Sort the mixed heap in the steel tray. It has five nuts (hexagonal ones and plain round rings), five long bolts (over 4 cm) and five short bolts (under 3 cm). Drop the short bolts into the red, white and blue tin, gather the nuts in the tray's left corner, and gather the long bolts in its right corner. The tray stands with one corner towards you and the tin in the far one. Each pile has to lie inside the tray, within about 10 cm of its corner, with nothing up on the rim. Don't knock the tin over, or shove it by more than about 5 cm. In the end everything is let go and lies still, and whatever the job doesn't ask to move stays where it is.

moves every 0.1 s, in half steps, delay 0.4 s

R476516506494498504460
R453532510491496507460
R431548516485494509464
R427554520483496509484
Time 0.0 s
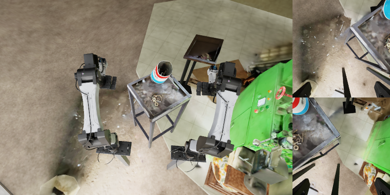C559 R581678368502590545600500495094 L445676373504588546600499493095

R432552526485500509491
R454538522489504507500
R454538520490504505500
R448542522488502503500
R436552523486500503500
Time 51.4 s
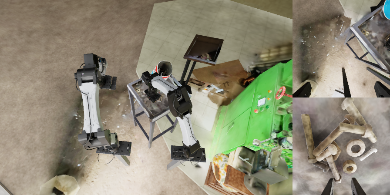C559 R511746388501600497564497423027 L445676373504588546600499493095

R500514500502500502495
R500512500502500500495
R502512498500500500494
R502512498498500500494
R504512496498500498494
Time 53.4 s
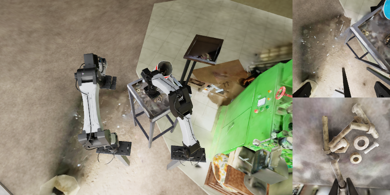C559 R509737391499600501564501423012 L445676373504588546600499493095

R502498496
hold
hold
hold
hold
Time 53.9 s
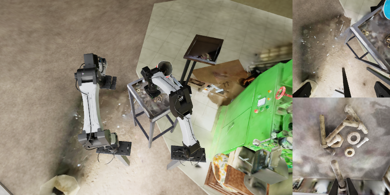C559 R511736388501600497564497423012 L445676373504588546600499493095

hold
R500506498
R500506498
hold
hold
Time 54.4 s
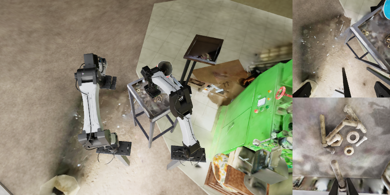C559 R511735389501600497564496423012 L445676373504588546600499493095

hold
R524500500502508502500
R550500500502516502500
R578502501502526502500
R589488509508530503500
R584478517514530505500
R578480522514528505500
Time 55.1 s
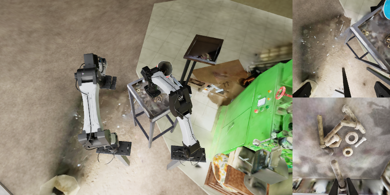C559 R512737388503600494563494422012 L445676373504588546600499493095

R576488524514528505500
R578496526512528503500
R580502525512530503500
R579502531512530503500
R575502532512528501500
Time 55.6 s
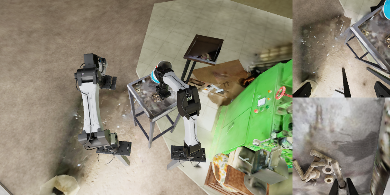C559 R530739389502600493546492412012 L445676373504588546600499493095

R571508536512528501500
R569520536510528499500
R555526530508522499500
R542534523506518499500
R523528516504512500500
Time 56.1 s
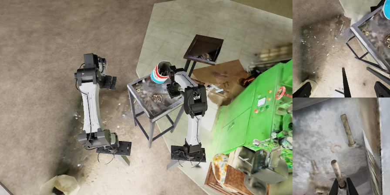C559 R549741394500600495525495403012 L445676373504588546600499493095

R513522511504508500500
R506516505502504500514
R504512502502502500511
R504510500500500498506
R504510500
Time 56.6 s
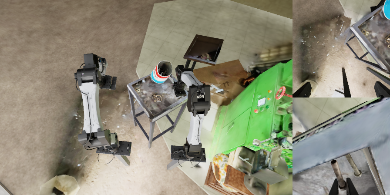C559 R557745399500600498513498401012 L445676373504588546600499493095

R504510500
R504508500
R485488489
R466468481
R445454470
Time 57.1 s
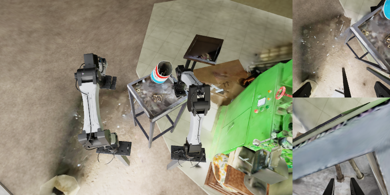C559 R557746399500600498513498401024 L445676373504588546600499493095

R429440462
R429432464502500500500
R427438464502502500507
R427448466500504500507
R427454470
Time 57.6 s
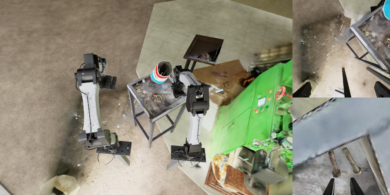C559 R551744396501600497513497401024 L445676373504588546600499493095

R419458473
R416462475502504500500
R420468477
R427480486
R441498491498506498500
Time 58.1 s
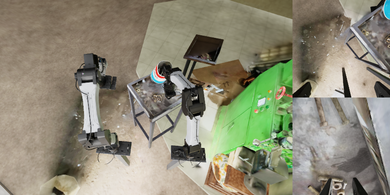C559 R536738391502600495514495401030 L445676373504588546600499493095

R451510496496506498500
R459512495496504496500
R467508493
R477508492
R489512493
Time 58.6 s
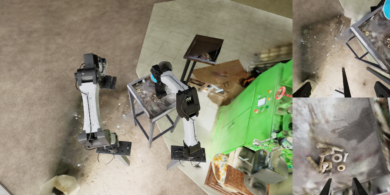C559 R522734390502600497513497401030 L445676373504588546600499493095

R498518494
R498522494
R498526494500500500500
R499530492
R498524494
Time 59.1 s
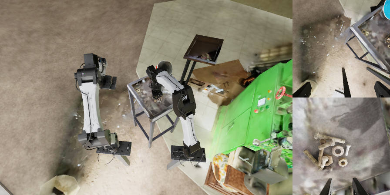C559 R518736390502600497512496401030 L445676373504588546600499493095

R496514496
R496508498
R498508494
R498508494
R498508494
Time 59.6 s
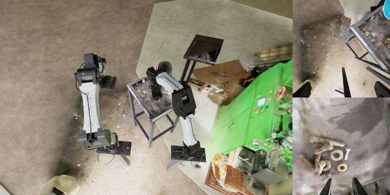C559 R518739389502600497511496401030 L445676373504588546600499493095

R497508492
R497508492
R497508492
R497508492
R497508492
R498506494
R498504496
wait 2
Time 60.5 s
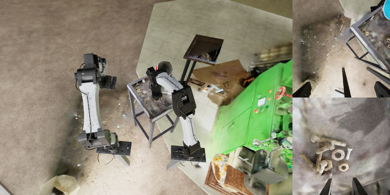C559 R518739389502600497511496401030 L445676373504588546600499493095

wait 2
R496512498
R490524499504498502500
R492536499
R494540502506500503500
R495528508506500503500
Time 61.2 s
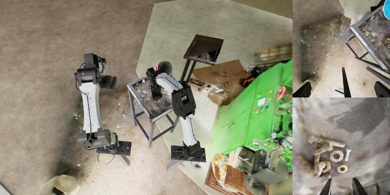C559 R518740389502600497511496401030 L445676373504588546600499493095

R495518512506502503500
R495512512506502503500
R499514506
R500516502
R500514502
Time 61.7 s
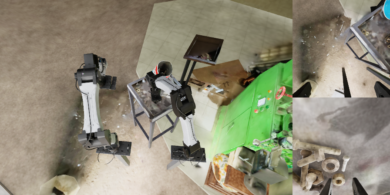C559 R517747388502600498512498401030 L445676373504588546600499493095

R500512502502500502495
R502512500502500502495
R502512500500500500494
R502512498498500500494
R502510498498500500494
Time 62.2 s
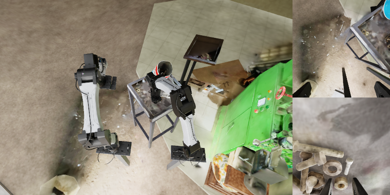C559 R517748388501600499512499401028 L445676373504588546600499493095

R502510498498500500494
R502510498498500500494
R502510498498500500494
R502512498498500500495
R502510498498500500495
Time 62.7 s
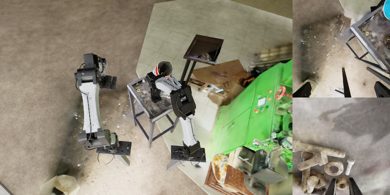C559 R517748388501600500512500401019 L445676373504588546600499493095

R502492498496500498507
R504472496494500497500
R502436500492500497500
R502402502492500497500
R502416500494500497500
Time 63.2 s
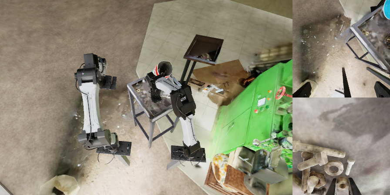C559 R517748388501600500512500401018 L445676373504588546600499493095

R509450487492500497500
R514482479490500495500
R511488483492500497500
R505488492
R504488496
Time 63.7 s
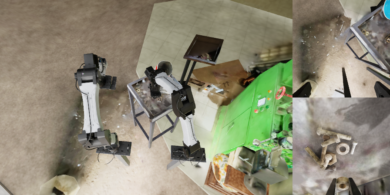C559 R516737390501600499512499401018 L445676373504588546600499493095

R504490498
R502490498
R502488498
R502488498
R502488500
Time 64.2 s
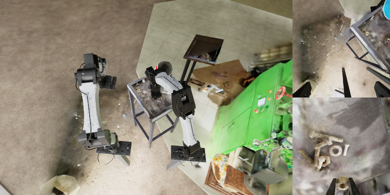C559 R517737389503600496512496401018 L445676373504588546600499493095

R502488500
R502488500
R502488500
R502488500
R500490500
R498490502
R498490502
R484490501502490504500
R472490502505482508500
R452490504507470511500
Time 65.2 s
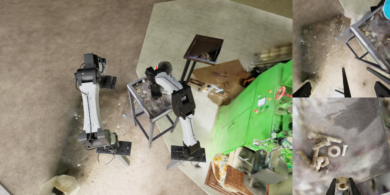C559 R517737388503600495512495401018 L445676373504588546600499493095

R432490508509458517500
R421490515512452521500
R418492523514448523500
R420496531516448523500
R421496535516446523500
R423496543518446523500
R424496549518444523500
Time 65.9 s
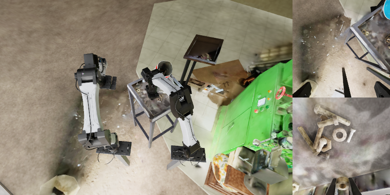C559 R508737388498600499533500406018 L445676373504588546600499493095

R430498554520444522500
R433498560520444520500
R441502561522444520500
R445502567524444520500
R456504568526446520500
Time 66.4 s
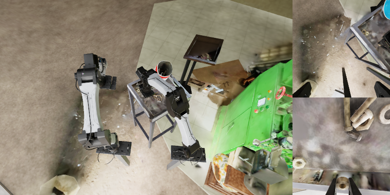C559 R497739393489599504557509418018 L445676373504588546600499493095

R460504574528446520500
R471506581532446519500
R479508584534448519500
R482506578534452517500
R482502572531456515500
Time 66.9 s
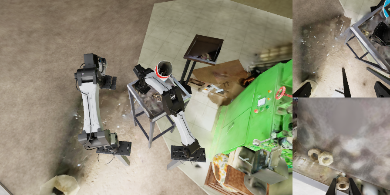C559 R488743403478597508580522444018 L445676373504588546600499493095

R479496562527464516500
R482500552523472512500
R485502539517480511500
R487502531513484509500
R488502527511490509514
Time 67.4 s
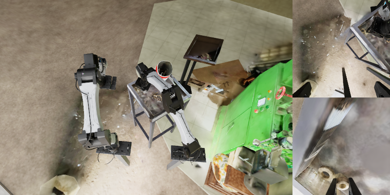C559 R487746414470594515589533470018 L445676373504588546600499493095

R490502521509492507511
R490500519507494507506
R492498519507496507500
R491498517507496507500
R491498517507496507500
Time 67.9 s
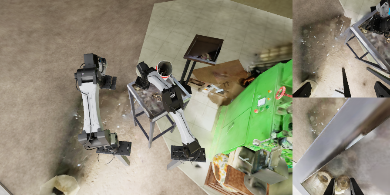C559 R486747416467593517591536478030 L445676373504588546600499493095

R503480494502494502500
R513464469500492496500
R528450446495490488500
R536436431493488483500
R535426437497488484500
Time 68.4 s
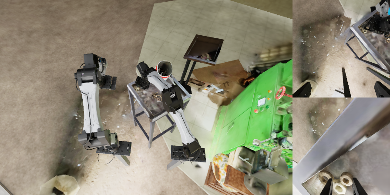C559 R486747417467593517591536479029 L445676373504588546600499493095

R537424437499486484506
R545430434498486482506
R547438440499488484500
R555448439496488482500
R559452441496488482500
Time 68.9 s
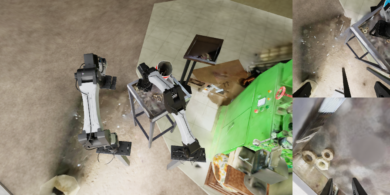C559 R492743406476597509594526480030 L445676373504588546600499493095

R557456443496486482500
R566460448496486482500
R572462452495486482500
R573468456495488484500
R574474472495488486500
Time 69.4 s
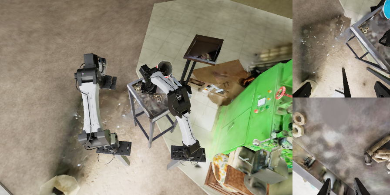C559 R503737392490599500598510484034 L445676373504588546600499493095

R571478486497490488500
R564482497497490490500
R554482497497492492500
R542480496500492496500
R530486497502494498500
